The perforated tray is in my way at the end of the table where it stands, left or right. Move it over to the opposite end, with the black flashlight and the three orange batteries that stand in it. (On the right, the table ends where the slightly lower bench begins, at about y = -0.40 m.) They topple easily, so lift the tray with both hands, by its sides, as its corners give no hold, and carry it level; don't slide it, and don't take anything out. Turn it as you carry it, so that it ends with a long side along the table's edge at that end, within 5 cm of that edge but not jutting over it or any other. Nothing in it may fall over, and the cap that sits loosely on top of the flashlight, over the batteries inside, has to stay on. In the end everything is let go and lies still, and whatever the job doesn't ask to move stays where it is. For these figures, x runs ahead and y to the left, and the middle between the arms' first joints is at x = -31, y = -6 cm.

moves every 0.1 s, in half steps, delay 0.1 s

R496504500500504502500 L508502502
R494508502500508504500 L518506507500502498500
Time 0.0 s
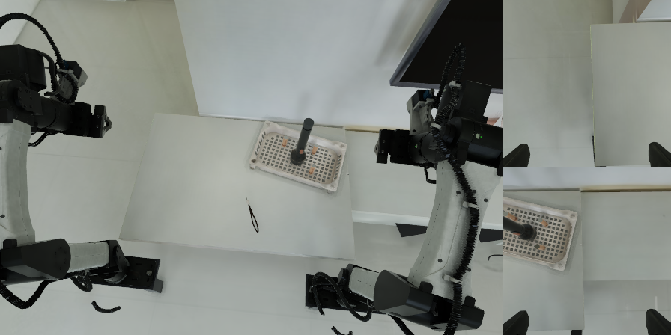C562 R585646336506588547599499489094 L408647356506588548599500488094

R484520501499518512494 L541514514498502496494
R474526505501526516494 L565522524496502492494
R468530506503534520490 L578526530496502492490
R468524504505540520493 L578528536497498490493
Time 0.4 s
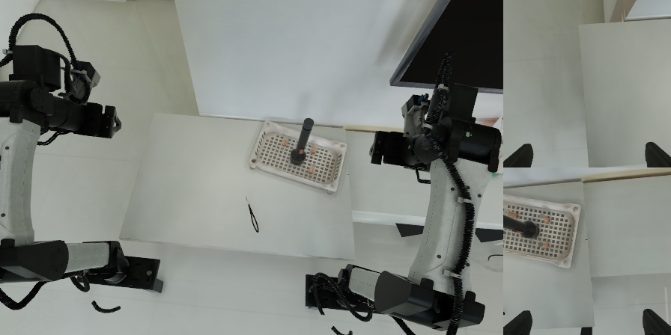C562 R581653336503591542598506481086 L418649358511588545598497482086

R474512505507538516500 L564526534498496492500
R476512505509540517493 L564524534500494492493
R474518507509542519493 L568524534500494492493
R476518505507538516500 L566522534500496492500
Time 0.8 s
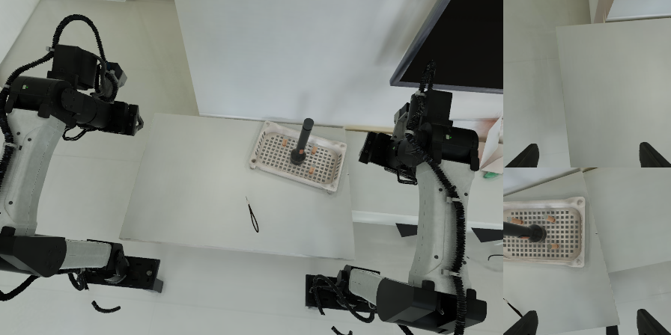C562 R576658336501592540592515464076 L430654362516589543598493479076

R476516507507540516493 L568524536498496492493
R475516509507542518493 L570528536498496492493
R478516507507538516500 L566526534498496492500
R478518507507540518493 L570526534500496492493
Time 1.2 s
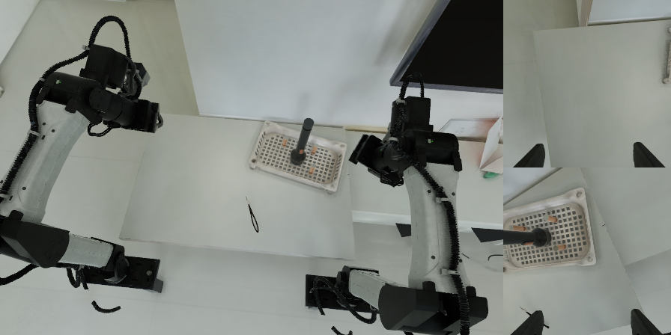C562 R571664337499592538583522449070 L441658366520589541597488477070

R476520507507542518493 L572526534501496490493
R478516507507538516500 L568526532500498492500
R475518509507540516493 L570530532498498492493
R477518509509542519493 L574532532499498490493
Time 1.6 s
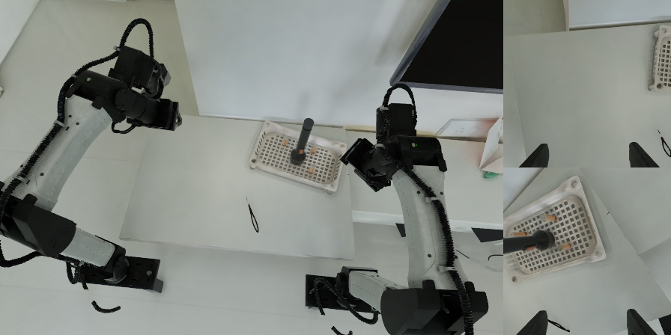C562 R567670337497593537571528435061 L452663369524589539596485477061

R479518509507538516500 L572526530499498490500
R479520509507540518493 L576526532501500490493
R477520513507540518493 L580524533501500488493
R477520511507538518500 L578516532503500488500
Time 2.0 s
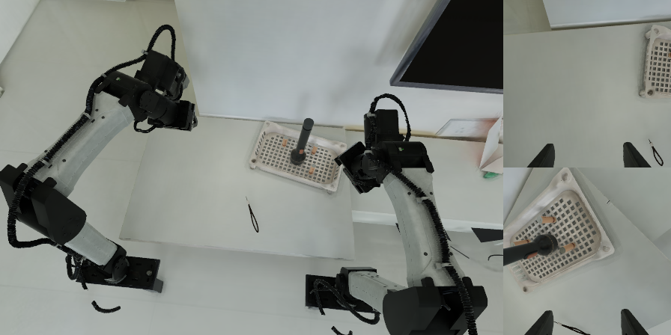C562 R563676337495593536555533423051 L462670372526590536595482476051

R475520511507538518495 L582514535503500486495
R475522513507540520495 L586512535505502484495
R477520511507536518500 L582512533503502484500
R477520513507538520500 L586518531501502484500
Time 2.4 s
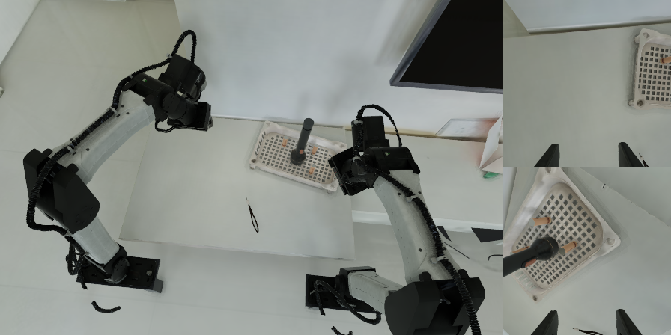C562 R559682338493593536538536415047 L472675376529589534594479474047

R475522513507540520500 L590520531501502482500
R477520513507536520500 L587518527501504484500
R477524513505536520500 L589522525501504482500
R477526517505538522500 L591526525501504482500
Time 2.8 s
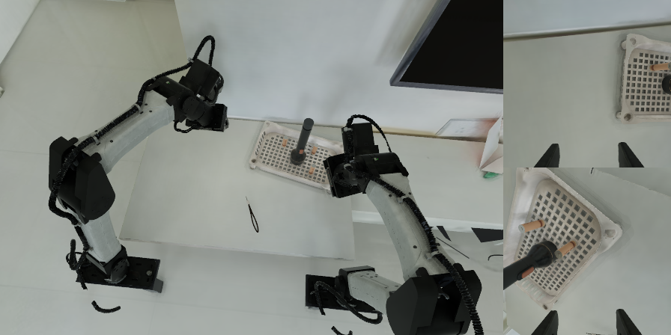C562 R557688339492593537520538410047 L483682379533589532593475473047

R475526515505536522500 L585524523501504482500
R475530517503536522500 L587530521499504482500
R477536519503538524500 L587534521499506482500
R477534519501534524500 L583530519501504482500
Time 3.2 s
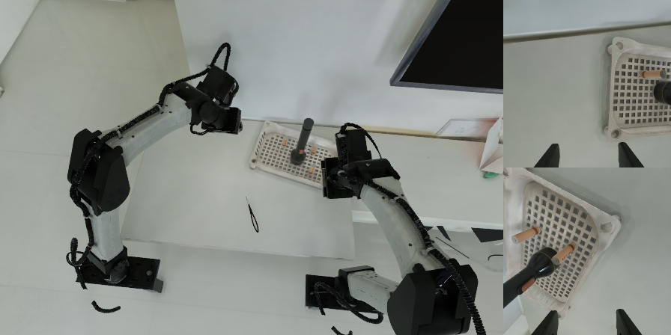C562 R554693340490591539500540408047 L493689382537588530591471472047

R481534517501532522500 L575532514501504484500
R483528517501526520500 L566528510501504484500
R483524515501522518500 L558524509501504484500
R485522513501520516500 L550522509499504486500
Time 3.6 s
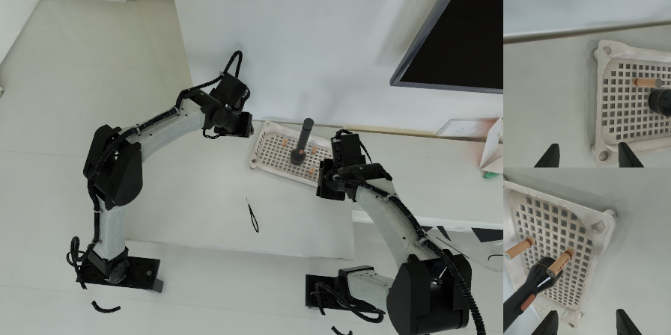C562 R553698342489591540483538409047 L500695383542586530590467470047

R485518511501516514500 L544522504499504488500
R488514507499512512500 L540522500499504490500
R488510505500508508500 L534516498498504492500
R490510503500506508500 L530516496498504492500
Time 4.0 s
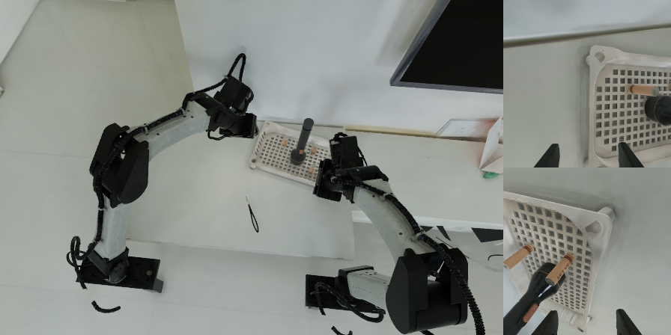C562 R552700343487590542475538411047 L504698384544584530588464469047

R492512502498506506500 L526522495496502494500
R492514502498506508500 L524526493496502494500
R492514504498508508500 L525534491494504496500
R492512502498506506500 L523532489494504496500
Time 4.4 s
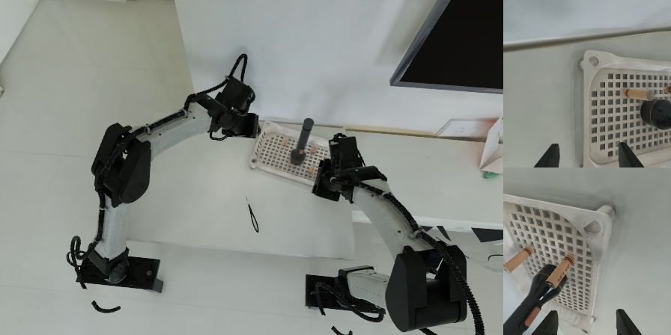C562 R552702344487590543471538412047 L505699385546583531588463469047

R494510500498504506500 L521526491494504496500
R494508500 L517520491494502496500
R494506498 L517518491494502498500
R496506498 L515518491494502498500
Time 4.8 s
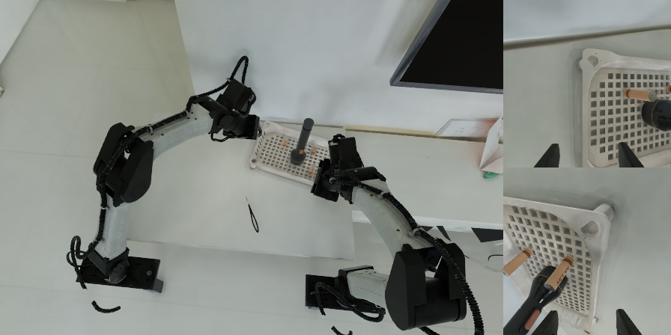C562 R552702344486589543469537413047 L506700385546583530587463469047

R496506498 L515518491494502498500
R496506498 L513514491
R498504498 L510506495
L506500498
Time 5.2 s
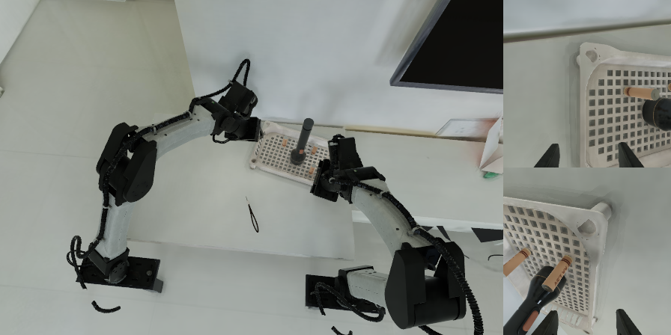C562 R551703344485590542468536412047 L507702384547584528587461469047

hold
hold
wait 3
R496504500500500498494 L500502498
R492508500500498498494 L500506496
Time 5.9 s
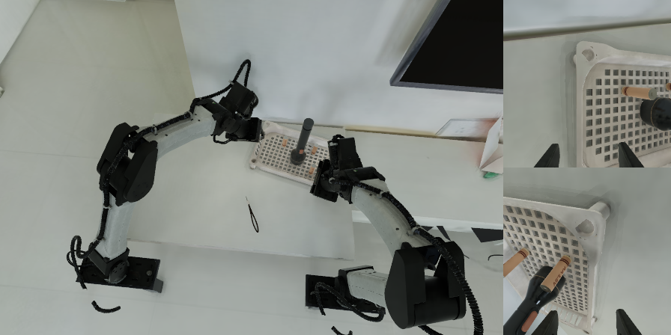C562 R551703344485590542468536412044 L508702383548584527587461469047

R490512499 L500510494502498500500
R488514499 L500512492
R492514504 L500514492
R496514506 L502510498
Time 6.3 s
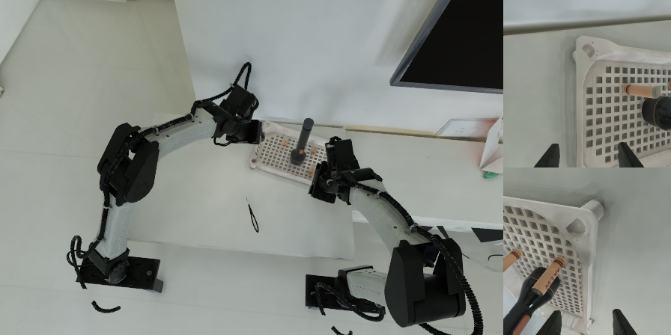C562 R550705343485590541469535412041 L508704382548584527587460469047

R498512508 L500512502
R498512508 L500516502
R499514510 L500520500
R500514508 L500522500
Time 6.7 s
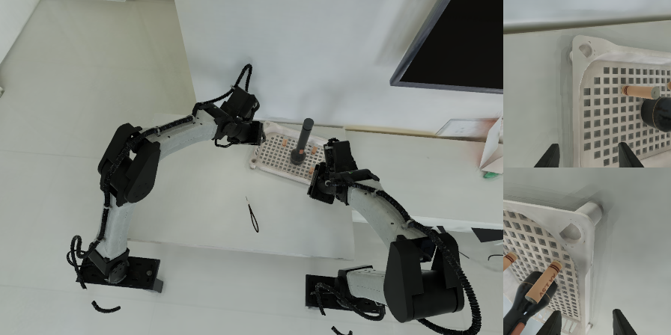C562 R549708344484590541469535412041 L509705382549583528586460469047

R500514508 L498524498
R502512508 L498524500
R501512510 L498522500
R501514510 L500522502
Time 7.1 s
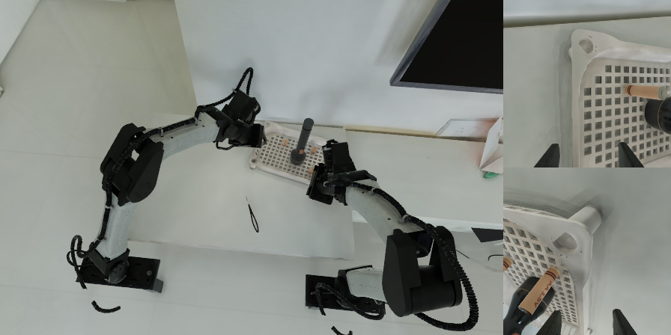C562 R549710345485590541469535412041 L510708382549583527586459469047

R501514510 L500522502
R504514508 L498522502
R504512508 L496524500
R504512508 L494524498
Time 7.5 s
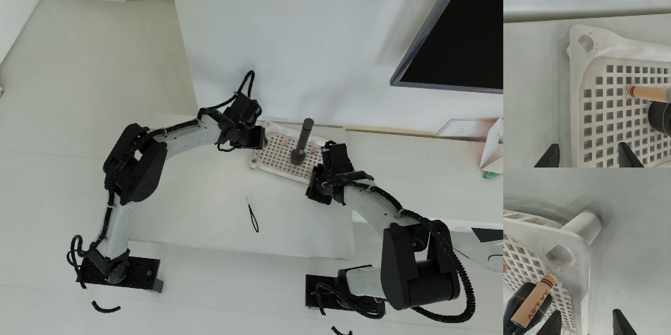C562 R549713345485590541469535412041 L511710382549583527586459469047

R502512508 L494524498
R502508506 L494520498
R504510506 L496520500502496504494
R504510508 L496520500502496504494
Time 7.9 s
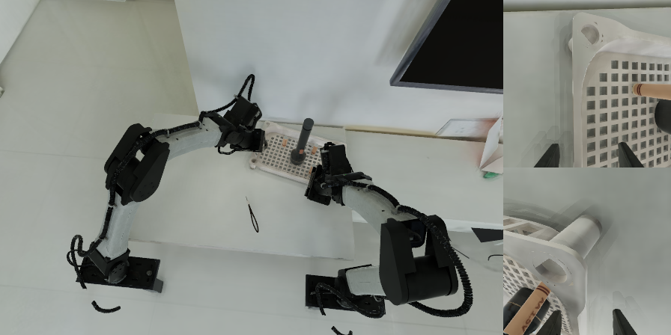C562 R549715346484590541469535412041 L511713381549583527586459469044

R504514506502498498491 L498520502502496504488
R504512506502498498491 L494522502502496504491
R506508506502498498486 L494518504502496504486
R506504506502498498490 L492514502502496504490
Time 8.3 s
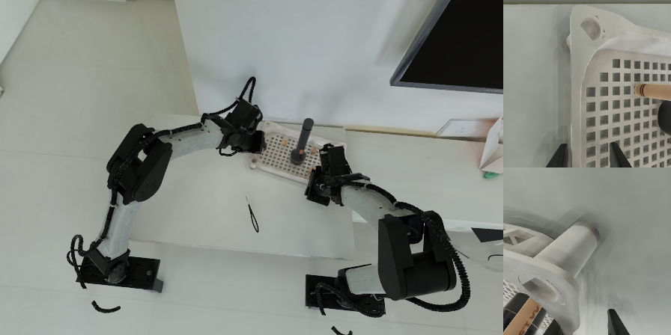C562 R549717346484590541469535412029 L512715380549583526586459469029

R506500506502498498486 L492508504504498504486
R506498504502498498491 L492506504504498504491
R506498502500498498489 L492504504504498504489
R506496500500498498493 L492500504504498504493
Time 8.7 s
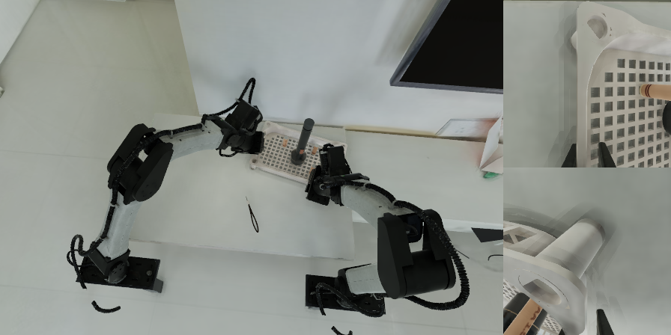C562 R549717347484589542469536412012 L511716381549583527586459470012

R506498498500498498488 L494500502502498504488
R506498498498498498492 L496498502502498502492
R504498498498496498494 L496496502502498502495
R504498498498496498494 L496496502502498502495
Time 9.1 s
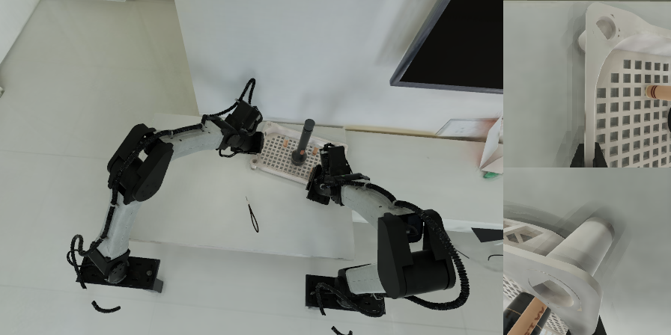C562 R549717347484589542468536412007 L511716381548583527587460470006

R504498498498496498494 L496496502502498502495
R502498498 L496496502
L496498502
L496498502
L496498502
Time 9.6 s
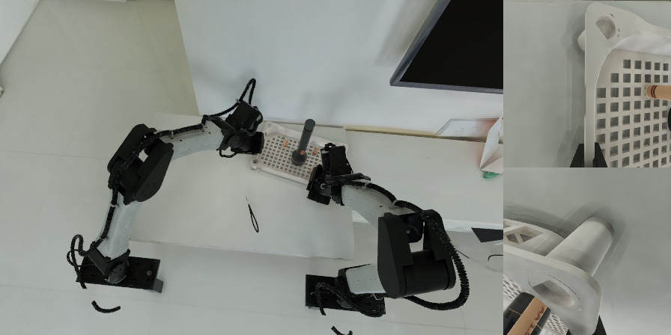C562 R550717347484589542469536412007 L511716380548583528587460470006

L496498502
L496498502
L496498504
L494498504
L494498504
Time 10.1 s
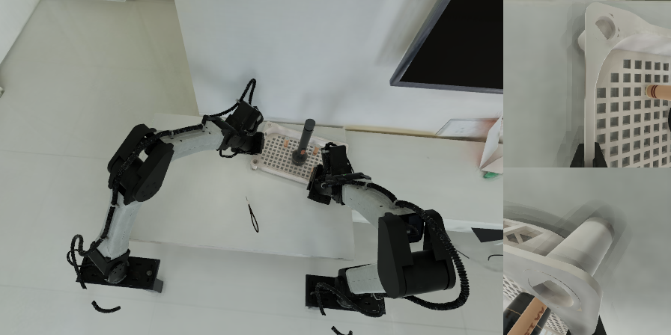C562 R550716347484589542469536412007 L511716380548583528587460470006

L496498504
L496498504
L494498504
L494498504
L496498502
L496498502
L496498502
L496498502
hold
R500498500 L500494500
R500496500 L502492500
R500490500 L500482500
R500482500 L500474500
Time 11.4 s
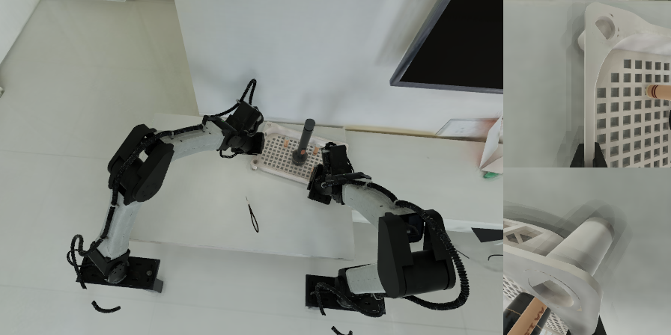C562 R550716347484590542469536412007 L511716380548583528587461470006

R500474500 L500464502
R500468500 L502454502
R502462502 L506446504
R504456502 L508438506
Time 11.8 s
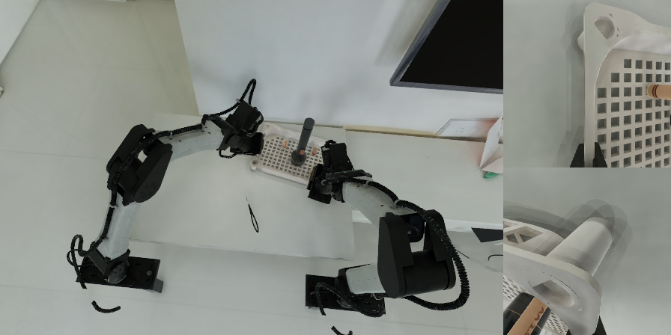C562 R549715346483591538470532410007 L510715379545585526588462472006

R504450506508500498494 L506434508504500494495
R504448508508500498494 L504432508506498494495
R497452510508494498494 L494438502506492492495
R491458510508490498494 L484442495506488492495
